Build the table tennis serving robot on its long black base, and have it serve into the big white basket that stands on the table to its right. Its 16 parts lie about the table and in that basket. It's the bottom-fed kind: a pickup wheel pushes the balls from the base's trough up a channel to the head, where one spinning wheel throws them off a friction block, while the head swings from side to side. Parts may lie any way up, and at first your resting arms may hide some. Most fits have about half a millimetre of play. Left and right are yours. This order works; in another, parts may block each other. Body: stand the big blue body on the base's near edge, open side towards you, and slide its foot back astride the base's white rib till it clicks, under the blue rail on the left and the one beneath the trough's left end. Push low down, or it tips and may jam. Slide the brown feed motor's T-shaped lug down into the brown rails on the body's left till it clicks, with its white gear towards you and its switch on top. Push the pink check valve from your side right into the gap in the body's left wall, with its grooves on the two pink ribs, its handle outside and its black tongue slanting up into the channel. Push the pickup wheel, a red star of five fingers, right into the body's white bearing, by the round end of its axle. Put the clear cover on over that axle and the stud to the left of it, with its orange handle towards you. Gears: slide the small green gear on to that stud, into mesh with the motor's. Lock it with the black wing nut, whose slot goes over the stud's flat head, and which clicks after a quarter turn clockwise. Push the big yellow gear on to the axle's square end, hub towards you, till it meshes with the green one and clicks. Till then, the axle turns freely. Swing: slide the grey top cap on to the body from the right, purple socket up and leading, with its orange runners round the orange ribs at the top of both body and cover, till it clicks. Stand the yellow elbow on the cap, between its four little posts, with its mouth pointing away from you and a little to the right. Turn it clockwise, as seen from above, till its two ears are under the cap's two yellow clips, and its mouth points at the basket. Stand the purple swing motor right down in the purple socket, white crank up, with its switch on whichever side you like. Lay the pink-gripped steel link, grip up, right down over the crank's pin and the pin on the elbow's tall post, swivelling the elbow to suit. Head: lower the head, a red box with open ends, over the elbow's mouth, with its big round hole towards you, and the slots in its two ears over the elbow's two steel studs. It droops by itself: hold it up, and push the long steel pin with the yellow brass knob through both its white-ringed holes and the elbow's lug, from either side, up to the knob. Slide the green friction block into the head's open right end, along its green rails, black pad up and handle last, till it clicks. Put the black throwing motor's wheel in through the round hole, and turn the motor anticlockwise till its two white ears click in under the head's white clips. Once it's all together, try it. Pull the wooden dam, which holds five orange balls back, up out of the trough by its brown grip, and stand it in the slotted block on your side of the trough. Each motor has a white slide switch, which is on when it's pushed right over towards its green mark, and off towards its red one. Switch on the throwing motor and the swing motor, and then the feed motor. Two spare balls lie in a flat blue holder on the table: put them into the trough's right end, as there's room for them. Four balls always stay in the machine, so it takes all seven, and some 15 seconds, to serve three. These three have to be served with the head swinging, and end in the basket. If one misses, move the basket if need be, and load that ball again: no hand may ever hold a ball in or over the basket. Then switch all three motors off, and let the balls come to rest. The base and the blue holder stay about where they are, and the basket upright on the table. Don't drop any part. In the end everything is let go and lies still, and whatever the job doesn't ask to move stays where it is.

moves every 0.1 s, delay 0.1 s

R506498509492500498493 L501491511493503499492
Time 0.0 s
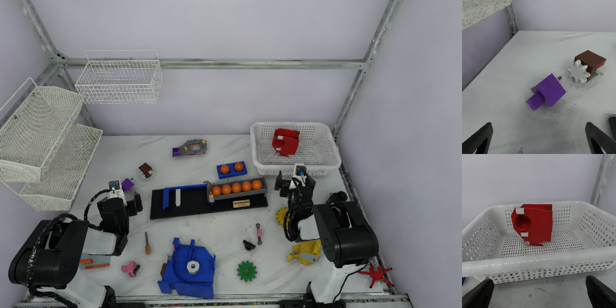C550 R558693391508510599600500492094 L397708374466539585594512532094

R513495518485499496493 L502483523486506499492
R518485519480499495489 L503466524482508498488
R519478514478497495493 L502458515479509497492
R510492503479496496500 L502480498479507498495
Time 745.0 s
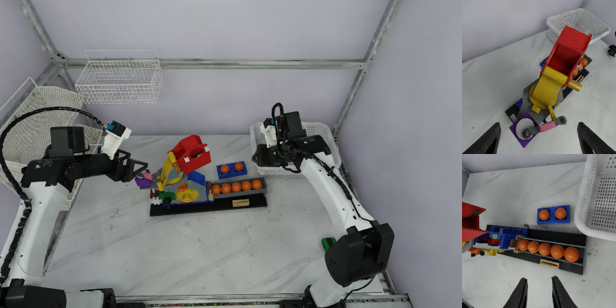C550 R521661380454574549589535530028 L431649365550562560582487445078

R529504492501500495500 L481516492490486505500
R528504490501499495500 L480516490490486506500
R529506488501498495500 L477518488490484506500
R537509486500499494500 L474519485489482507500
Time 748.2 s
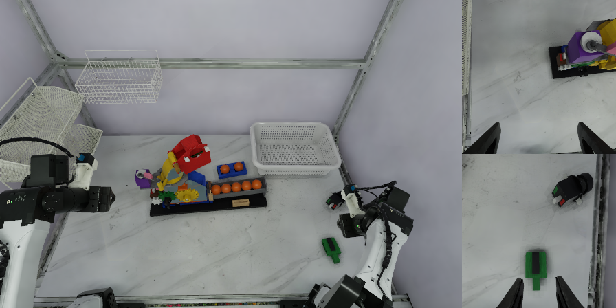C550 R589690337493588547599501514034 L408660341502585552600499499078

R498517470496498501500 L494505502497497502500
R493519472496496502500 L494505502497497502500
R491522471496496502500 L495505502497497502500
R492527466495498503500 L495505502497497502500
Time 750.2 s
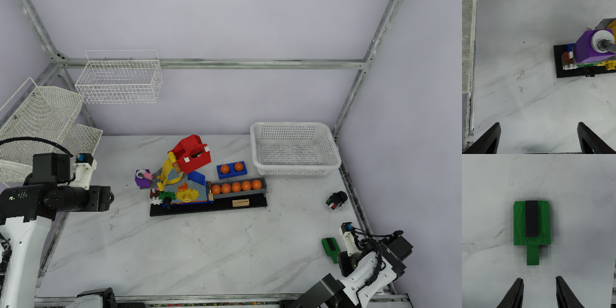C550 R591712318497591541599497513034 L406661341499587550600500502078

R491504497499500504500
R491503497499500505500
R492503497499500505500
R492503498499500505500
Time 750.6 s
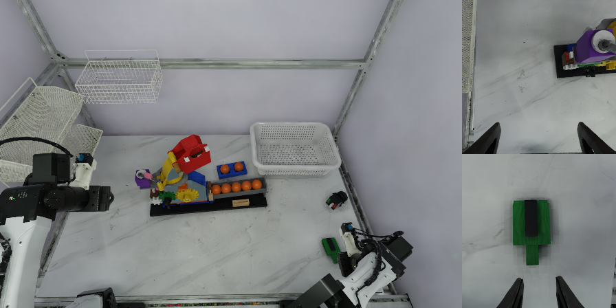C550 R591712317498591541599497512034 L406661341499587550600501502078

R491503498499499505500
R491503498499499505500
R491503498499499505500
R491503498499499505500
R491503498499500505500
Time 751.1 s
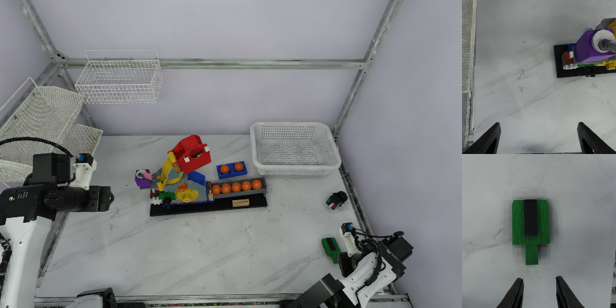C550 R591712317498591541599497513034 L406661341499587550600501502078

R491503498499500505500
R491503498499500505500
R491503498499500505500
R491503498499500505500
R491503498499500505500
R492502498499500505500
R494502498499500504500
R495501498
R496501498
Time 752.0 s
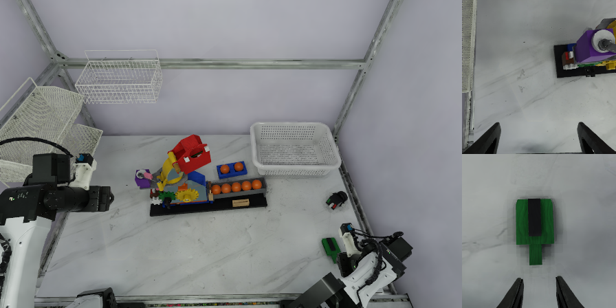C550 R590713317495591541599499513034 L406661341499587550600501502078

R496500499
R496503500
R496506502
R497508503
R498509504
R500507505
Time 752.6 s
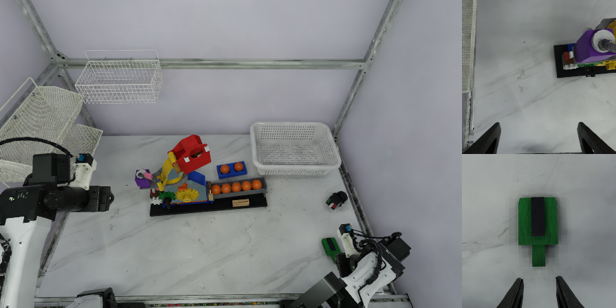C550 R589714317494591540599501513034 L406661341499587550600501502078

R501505504
R502502504
R501501503
hold
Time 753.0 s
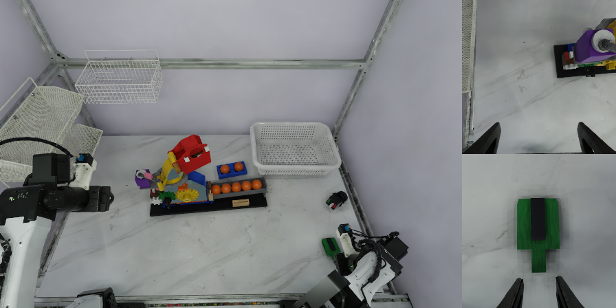C550 R590716318494591540599501513034 L406661341499587550600501502078

hold
R499505502
R499508503
R499508503
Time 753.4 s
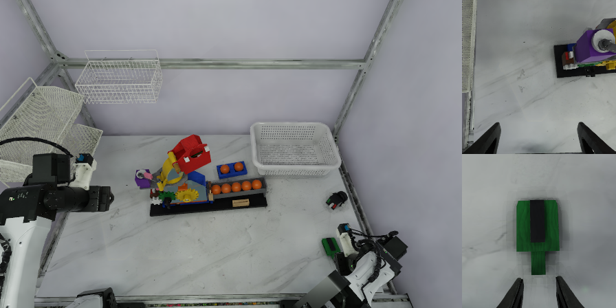C550 R589717319494591540599501513034 L406661341499587550600501502078

R501507503
R502506504
R502507504
R502508504
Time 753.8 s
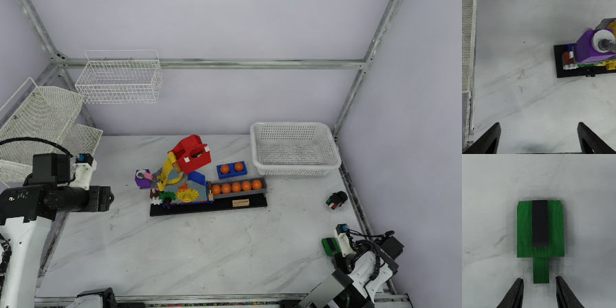C550 R589719319493591540599502514034 L406661341499587550600501502078

R503508504
R503508504
R503505503
R503502501
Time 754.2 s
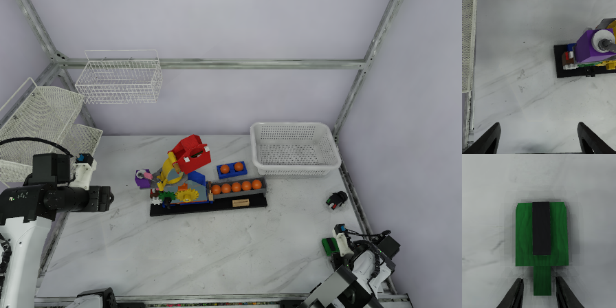C550 R588722321492591540599502514034 L406661341499587550600501502078

R503501500
R502501500
R502501499
R502500499
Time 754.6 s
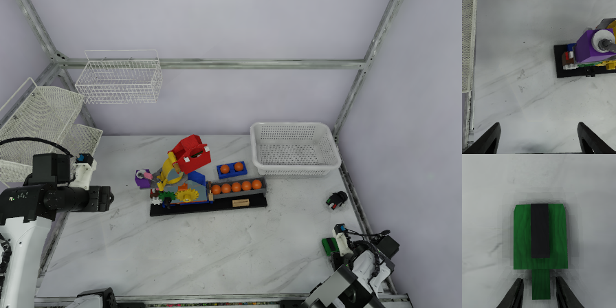C550 R589722321493591541599502513034 L406661341499587550600501502078

R502500499
R502501499
R502501499
R502500499
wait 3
R502501499499501500465
R502501499499501500465
R502500499499501500485
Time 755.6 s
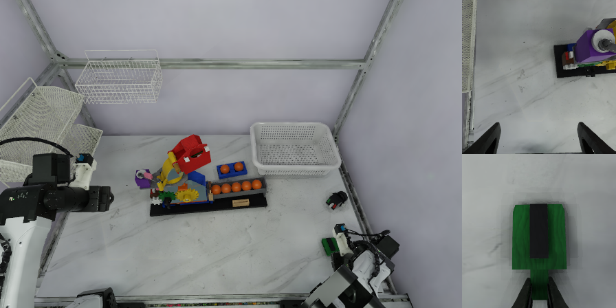C550 R589722321493591541599502513015 L406661341499587550600501502078

R501500499499501500485
R501500499499501500485
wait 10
R501483501500499500490 L511482508503508500496
R500466502 L521464517506515501500
R487460509501495502490 L526454520508519501492
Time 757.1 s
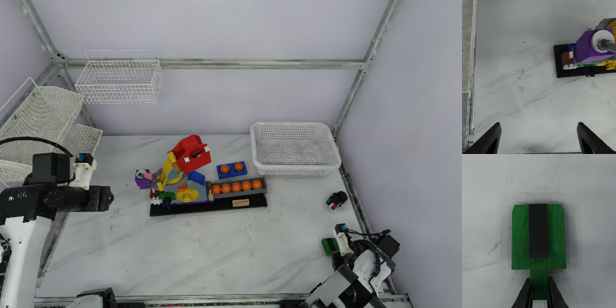C550 R590719321493592539599502512015 L407658343500586551600501498075

R473463514502491505490 L528455518509520500494
R458473513500489510490 L526464512507519500500
R452484509498489513490 L527468509506519500495
R451488510498489514490 L528469509506519500495
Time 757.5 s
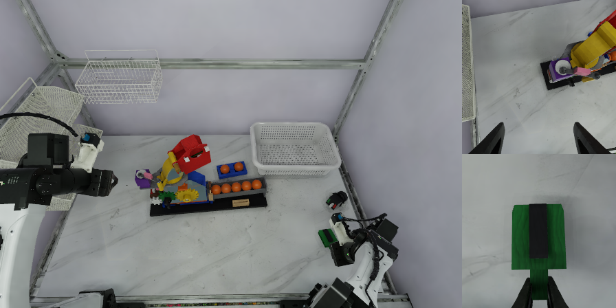C550 R581710325486592537597505524015 L415644349509580559598503481068

R449491510498489514490 L528470509506519500500
R463491509500493512490 L521479506504515500500
R463491507500493512490 L521485507505515500495
R460491505499492512490 L524488508505516500495
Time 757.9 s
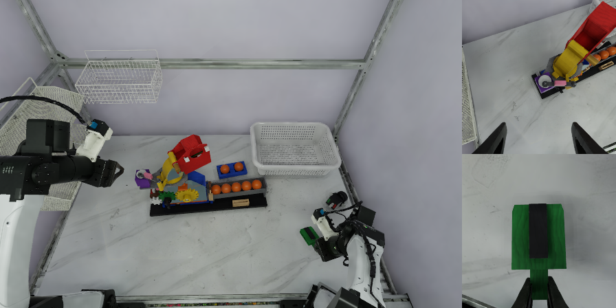C550 R569709326474592529593515533015 L421637351517577561594505467063

R450491504498488513490 L529485511507518500500
R448490500497488513490 L531487516509519500494
R449489496495489513490 L531491518511519500494
R450488494495490513490 L531494520512519499500
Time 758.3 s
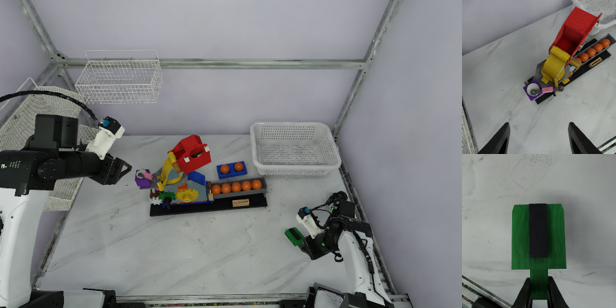C550 R557709325465592520586523545015 L428636353525576560589507454057

R451487489493490513490 L533498521513519499495
R451487484492490512490 L535499521514520499495
R453487482491490512490 L535497520515520499500
R466489487494494510490 L539496519517522498495
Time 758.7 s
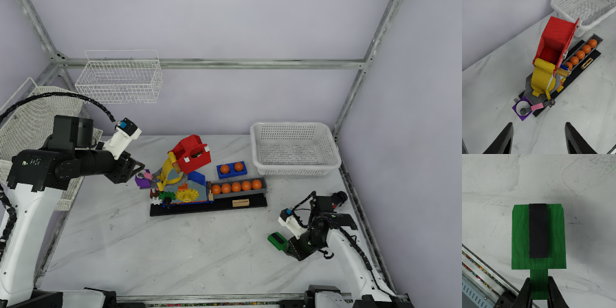C550 R543707321457590507577533554016 L437639357535572560580510440052

R480491494496498508490 L544496518519524498495
R489492499499501507490 L549498515521526498492
R491492501500500507490 L550496512522527497494
R491492501501499507490 L550494508524526496492
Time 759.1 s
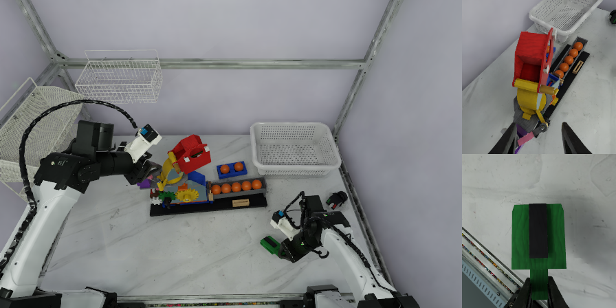C550 R538707319455589501575537555016 L449645361548567557565516426044

R491492501501499506490 L549491505525526495495
R491492501501499506490 L549491499525527495493
R491492501501499506490 L549490497526527495495
R492492501502499506490 L548491492526526494492
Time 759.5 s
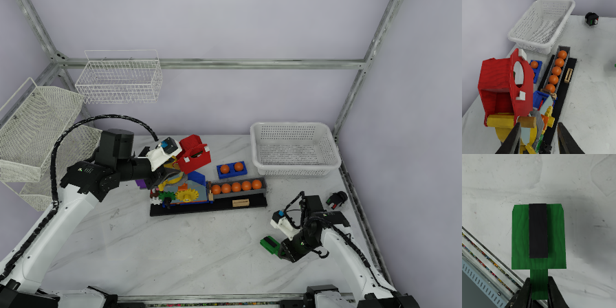C550 R538707319455589501575537554016 L464651361564557551543528415034

R492492501502499506490 L547492488526526493494
R492492501502499506490 L544492483526526493492
R491492501502499506490 L542491481527526492495
R491492501502499506490 L540491476527526492492
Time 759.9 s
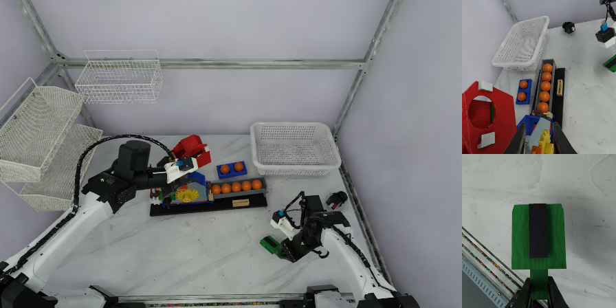C550 R538707319455589501575537554016 L477657356577548543523541412024

R492492501502498506490 L539492473527526491495
R492492501502498506490 L537493471527525490500
R492492501502498506490 L535494470527525490500
R491492501502498506490 L525488479522518491500
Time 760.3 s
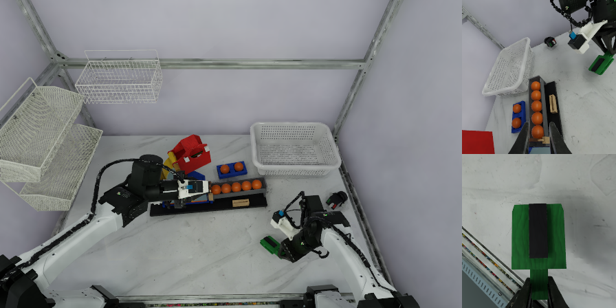C550 R538707319455589501576538554016 L488663347587539531505555417019

R491492501502498506490 L525492485520517490500
R492492501502498506490 L528501490519516490500
R492492501502498506490 L530513490517516492500
R492492501502498506490 L530522491515516493500
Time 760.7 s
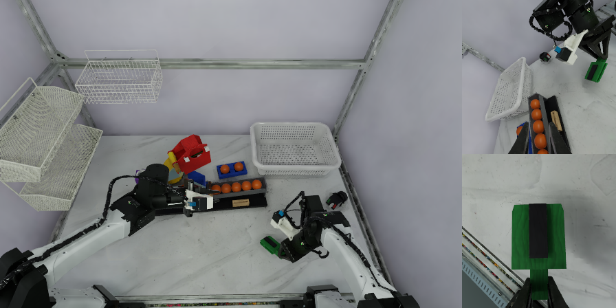C550 R538707319455589501576538553016 L495667343593530522497566425019

R491492501502498506490 L528521493516515492500
R492492501502498506490 L528520493517514491500
R492492501502498506490 L522511494515511492500
R491492501502498506490 L519512490515511492500
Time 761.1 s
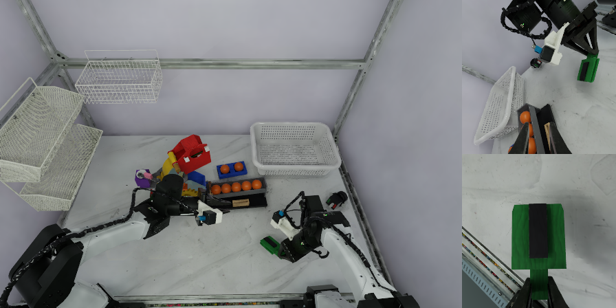C550 R538707319455589501576538553016 L501678341595527515491571430019

R491492501502498506490 L518513487515512491500
R492492501502498506490 L520523483515514491500
R492492501502498506490 L516519486512511493500
R491492501502498506490 L513517483513511492500
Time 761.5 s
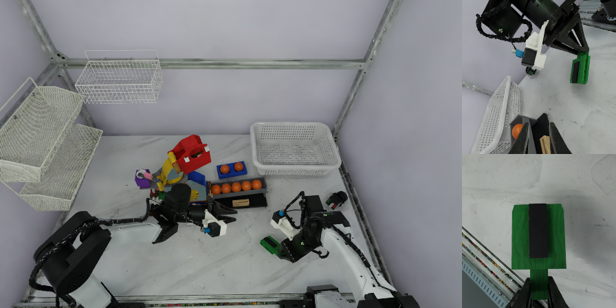C550 R538707318455589501576538553016 L507690338597523507486577438019

R491492502502498506490 L511514479514512490500
R492492501502498506490 L512520475514513491500
R492492502502498506490 L509518478512511492500
R491492501502498506490 L512509481511509492500
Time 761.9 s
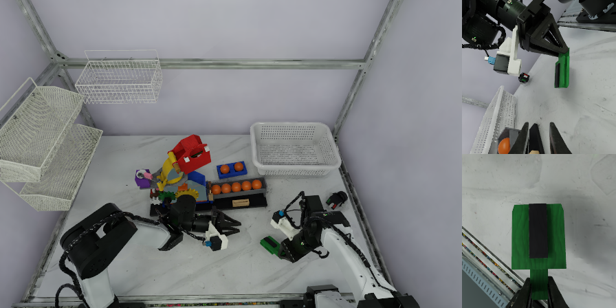C550 R538707319455589501576538553016 L510699332598519499484582446019

R492492502502498506490 L514501484510507492500
R492492501502498506490 L515502485509507493500
R492492501502498506490 L514503487507506495500
R491492501502498506490 L511502491506504495500
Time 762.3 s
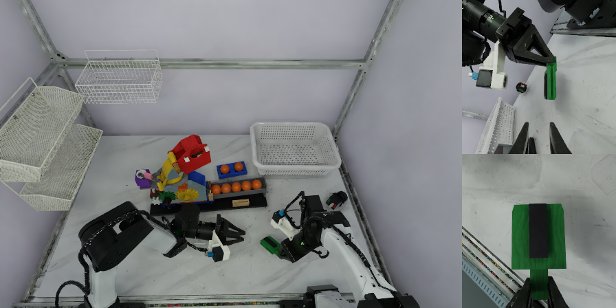C550 R538706319455589501576538553016 L513702327599515495484586452019

R492492502502498506490 L511500494506503495500
R491492501502498506490 L510499495505503495500
R491492501502498506490 L510499497505502496500
R492493501502498506490 L510499497505502496500
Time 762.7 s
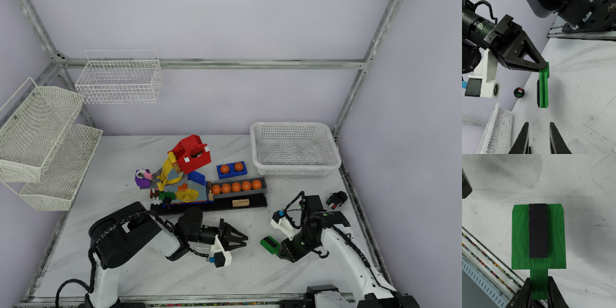C550 R538706319455589501576538553016 L515703325599514492484587454019

R492492501502498506490 L510499498505502496500
R491492501502498506490 L508499499504501497500
R491492501502498506490 L507498501503500497500
R492492502502498506490 L505496502503500497500
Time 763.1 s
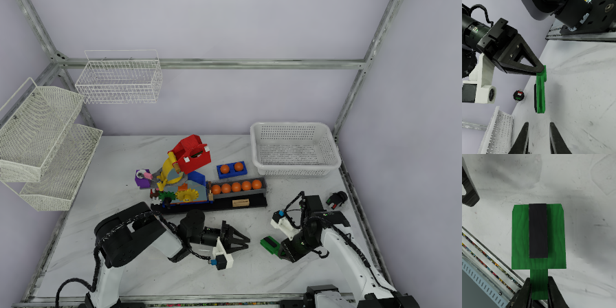C550 R538706319455589501576538553016 L517704323599513491484588456019

R492492502502498506490 L505496502503500497500
R492492501502498506490 L505497502503500497500
R492493501502498506490 L504497502502500498500
R492493501502498506490 L504498501502501498500
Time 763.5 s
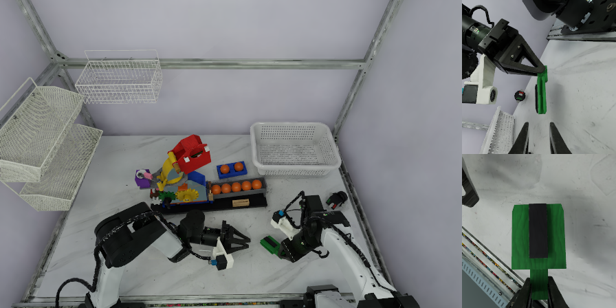C550 R538706319455589501576538553016 L517704324599512491485589456019

R492493501502498506490 L504497501
R492493501502498506490 L504497501
R491493501502498506490 L504497501
R493493501502498505490 L504497501
R495494501502498504490 L504497501502501498500
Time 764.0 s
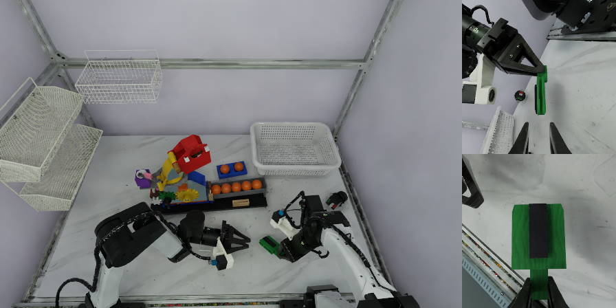C550 R537706319453588500575540553016 L517704324599512491485589456019

R496495501502499503490 L504499501
R496496501502499503490 L502500500
R497496501502499503490
R497496501502499502490 L501499499
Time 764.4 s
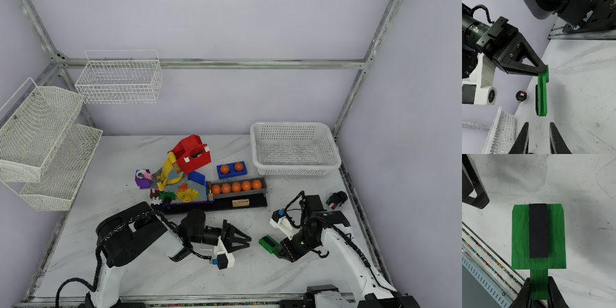C550 R537706319452588500574540554016 L518704324599512491486589457019

R497496501502499502490 L501499499
R497496501502499502490 L501499499
R497496501502499502490 L501499498
R497496501502499502490 L501499498
R497497501502499502490
